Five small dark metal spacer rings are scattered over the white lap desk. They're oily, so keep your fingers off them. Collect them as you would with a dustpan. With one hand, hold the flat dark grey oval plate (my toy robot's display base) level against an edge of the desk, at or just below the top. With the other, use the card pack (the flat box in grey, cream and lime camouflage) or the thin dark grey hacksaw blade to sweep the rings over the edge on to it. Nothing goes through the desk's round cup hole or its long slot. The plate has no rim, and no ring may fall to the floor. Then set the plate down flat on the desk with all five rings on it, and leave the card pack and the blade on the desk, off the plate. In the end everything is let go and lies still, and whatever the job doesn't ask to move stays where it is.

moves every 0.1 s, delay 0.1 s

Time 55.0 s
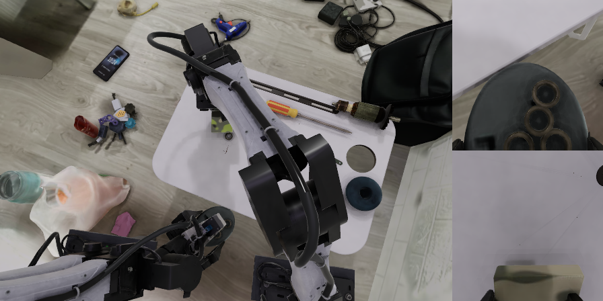C575 R484655323497597523600503502046 L478668245553576538558500419085

R510500539505501496490
R508499529504500496490
R506504511503500497490
R506508497503500497490
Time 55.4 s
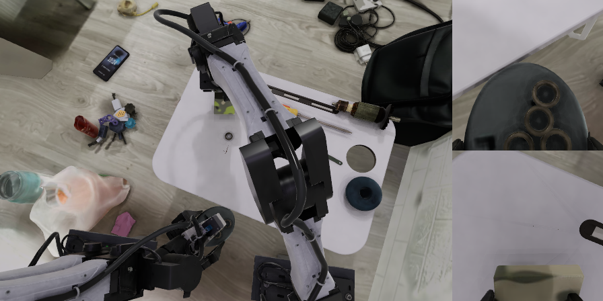C575 R486655335498596527600503499046 L478668245553576538558500419085

R505508494502500497490
R507504487500500496490
R504494490503499498490
R504492489503500498490
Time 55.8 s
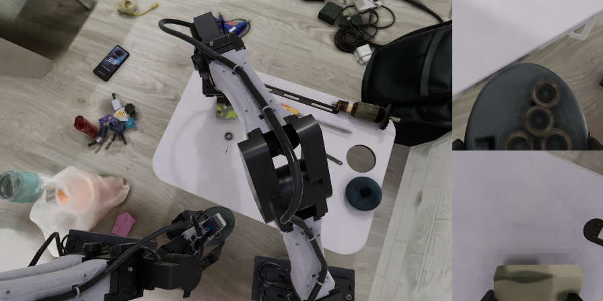C575 R487661333499597526600501499046 L478668245553576538558500419085

R503488490504500498490
R503490491504500498490
R502490490504500498490
R501492488503500498490
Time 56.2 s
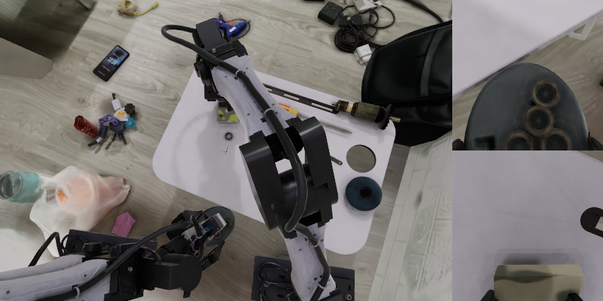C575 R488661331499596527600501499046 L478668245553576538558500419085

R500492490
R500492492
R500491494
R500492495
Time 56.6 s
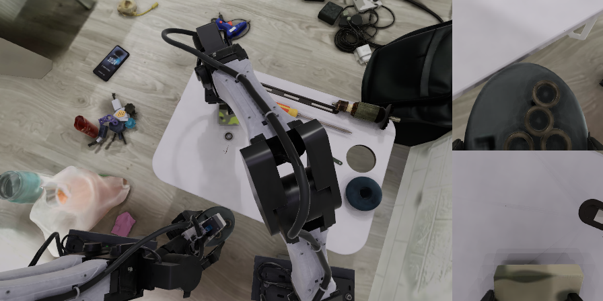C575 R489661329500596527600501499046 L478668245553576538558500419085

R499491495
R499491495
R499491497
R500492500
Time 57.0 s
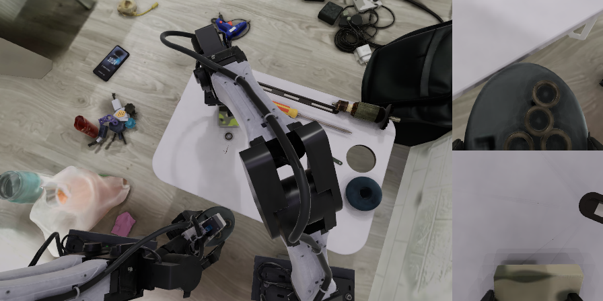C575 R488661328501596527600500499046 L478668245553576538558500419085

R501494501
R501497501
hold
hold
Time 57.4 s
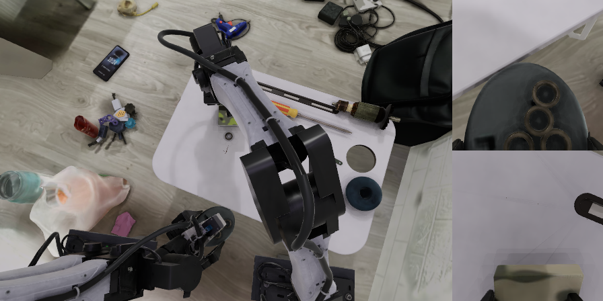C575 R488659328501596529600499499046 L478668245553576538558500419085

hold
R500504494501500500490 L500501500
R500508487503499501490 L500500499
R500507475
R499503467
R498503461
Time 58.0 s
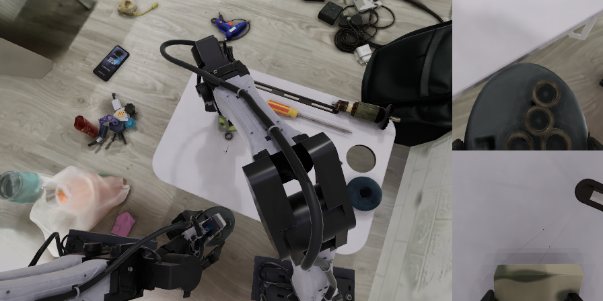C575 R489661323500595533600500500046 L478668245553576538558500419085

R498502461
R500503460498501499490
R500503461497502499490
R501504462496503500490
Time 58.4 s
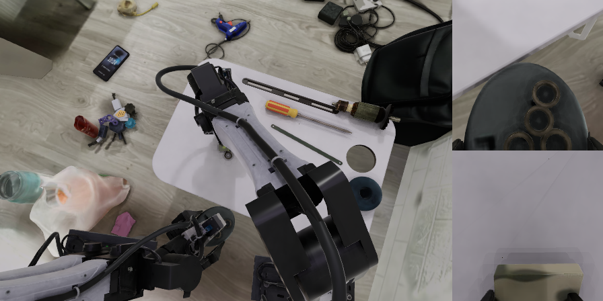C575 R488661309500595531600499501046 L478668245553576538558500419085

R501505462494504500490
R501505465494504500490
R500506468494504500490
R501506471494504500490
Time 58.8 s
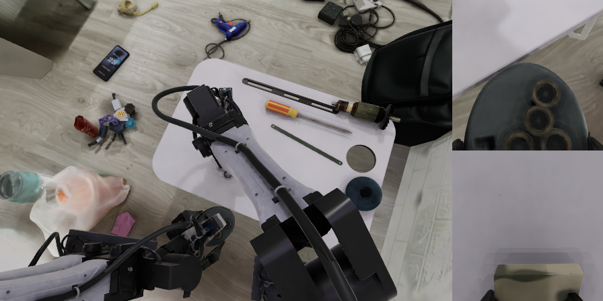C575 R488661299501596528600499499046 L478668245553576538558500419085

R501505480495503500490
R501504483495503501490
R501504484495503501490
R501504483495503501490
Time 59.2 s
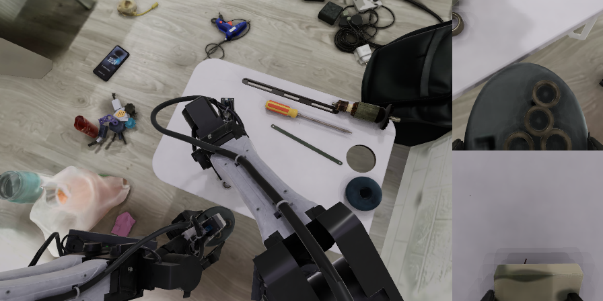C575 R489662292502597525600499495046 L478668245553576538558500419085

R500504484495503501490
R499504484495503501490
R499504485494503501490
R499504485494502501490
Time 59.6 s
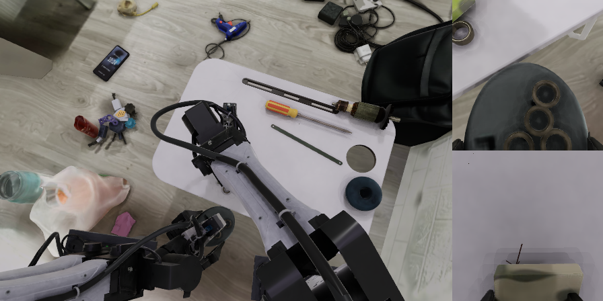C575 R489662289502597523600499492046 L478668245553576538558500419085

R499504486495502501490
R499504489496501501490
R498504491496500501490
R499504493496500501490
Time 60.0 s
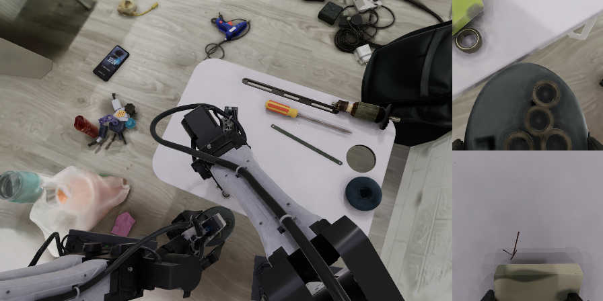C575 R489662286503597522599500490046 L478668245553576538558500419085

R499504493496500500490
R499504493496500500490
R499504493496500500490
R498503496497499501490
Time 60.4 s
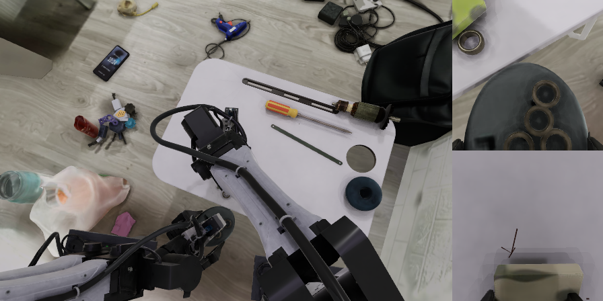C575 R489662286503598521599499489046 L478668245553576538558500419085

R498503497
R499503498
R500502499
R500502499
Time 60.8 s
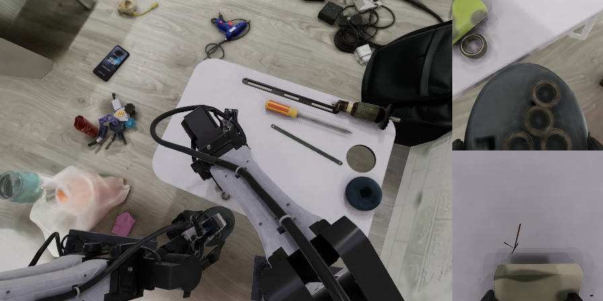C575 R489662285502598519599500489046 L478668245553576538558500419085

R500502500
R500502500
hold
hold
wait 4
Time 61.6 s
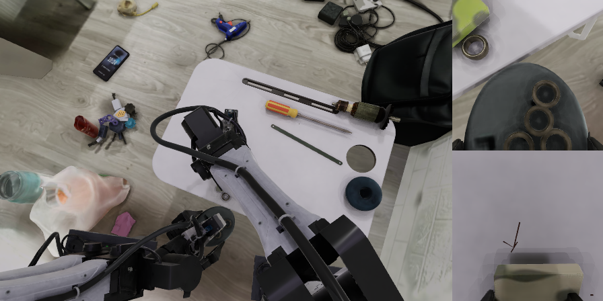C575 R489663285502598519599500490046 L478668245553576538558500419085

hold
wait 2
R504502494500507500490
R508504488500515500490
R510504481500519500490
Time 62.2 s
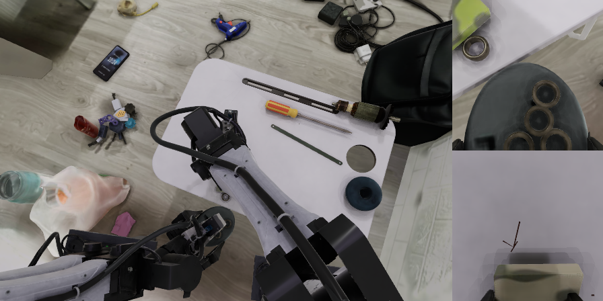C575 R489663284502598518599500488046 L478668245553576538558500419085

R510501479501521500490
R505499477502515499490
R501498478502511499490
R498497479503507500490
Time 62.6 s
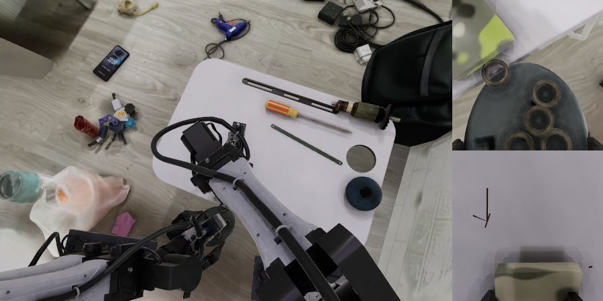C575 R490665277505599516597499475046 L478668245553575539558501419085

R499497479503506500490
R501496487503505500490
R503495495503505500490
R505486502503505500490
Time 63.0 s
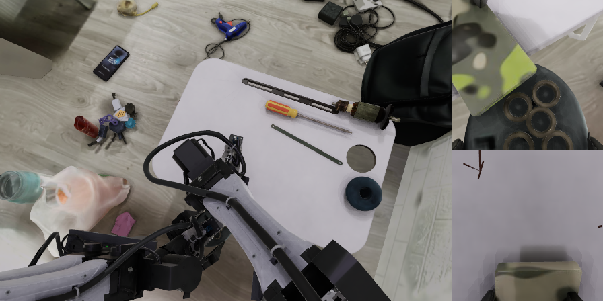C575 R488666271506599515596499473046 L478668245553575539558501419085

R506477505503504500490
R505474513505503501490
R500474523507503503490
R500478524507503503490
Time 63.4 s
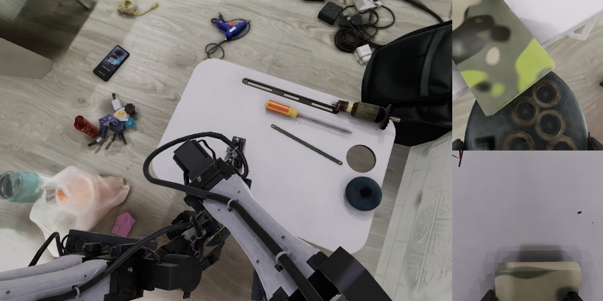C575 R490663269508599512596496472046 L478668245553575539558501419085

R502481522506502502490
R503483519506502502490
R503484519505501502490
R503484519505501501490
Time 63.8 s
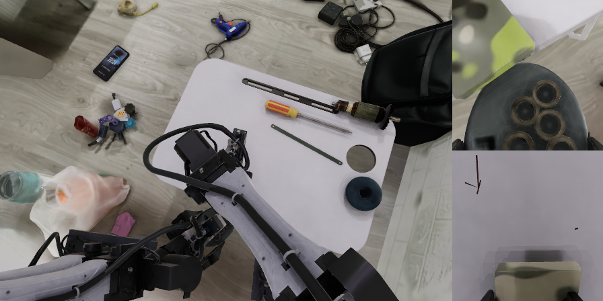C575 R490661273507599514596497471046 L478668245553575539558501419085

R502484519505501501490
R501487515505501501490
R502490512504502501490
R502491510504502501490
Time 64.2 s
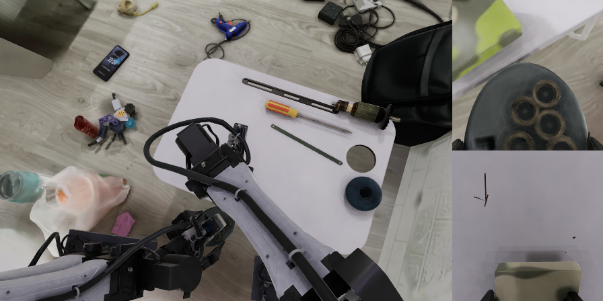C575 R490659275506599515596498471046 L478668245553575539558501419085

R502491510504502501490
R502491510504502501490
R502491510504502501490
R501491509504501501490
R500492507503501500490
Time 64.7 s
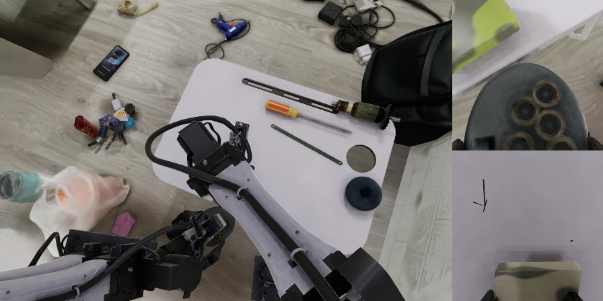C575 R491659276506599515595499470046 L478668245553575539558501419085

R500494505
R500495503
R501497501
hold
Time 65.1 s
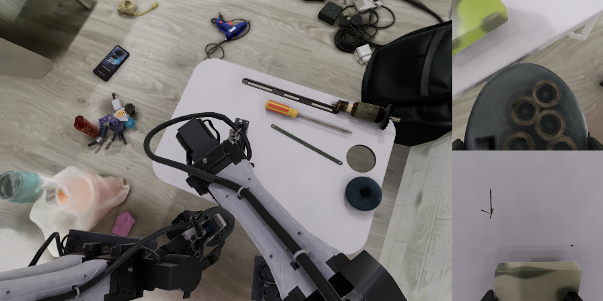C575 R491657277506598517595499470046 L478668245553575539558501419085

hold
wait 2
R514501495499500501490 L499496497
R528502490 L498492494
R539505483497499501490 L497489492
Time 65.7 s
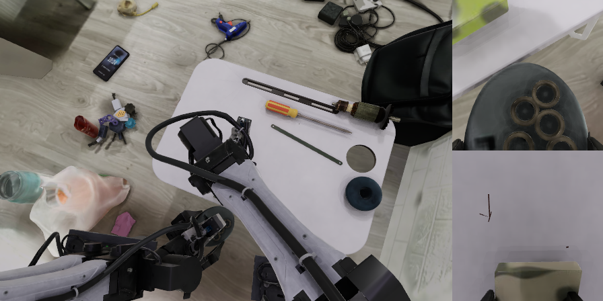C575 R493656278506598519595500468046 L477667245552576540559502419085

R541511477494497500490 L500487495
R540514477493496501490 L501486499
R538514476493495501490 L503485501497502500490
R537513476493495502490 L506491509497503500490
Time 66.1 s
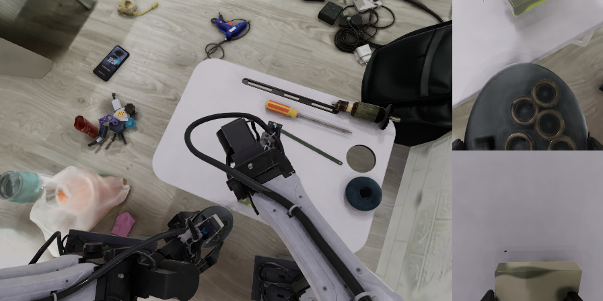C575 R508655274507598517594499465046 L477661245553574542561502421085

R536513476493494502490 L509498515497504501490
R535513475493494503490 L510504516497506503490
R535514474492494503490 L512507514496509504490
R534514474492493503490 L513508514495510504490
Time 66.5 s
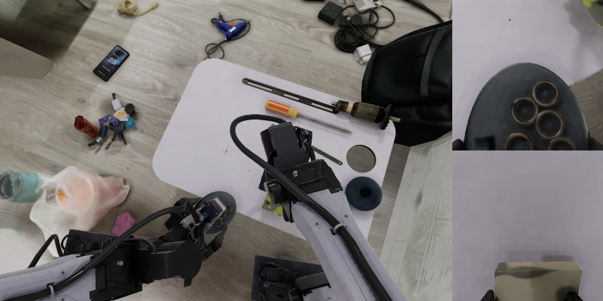C575 R522656270507599515593499464046 L480657254552572546565502424085

R532514474492493503490 L513509513495510503490
R522521476493492503490 L516509516495510502490
R513527480494492504490 L517509520495510502490
R504525483494493504490 L514508511495510502490
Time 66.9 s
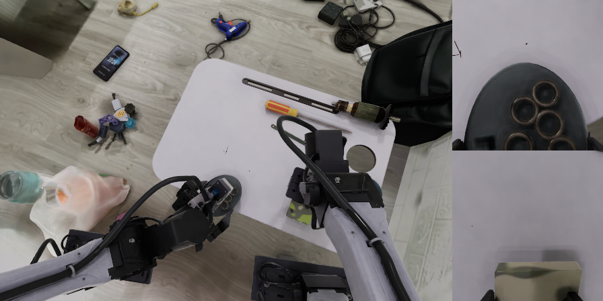C575 R535658266507599512593497464046 L483657264550573546565503424085

R497523487495494504490 L514508508495511501490
R493523488495495504490 L514508508495510500490
R493525487494497504490 L514509510495509500490
R493522486494497504490 L511509503495509500490
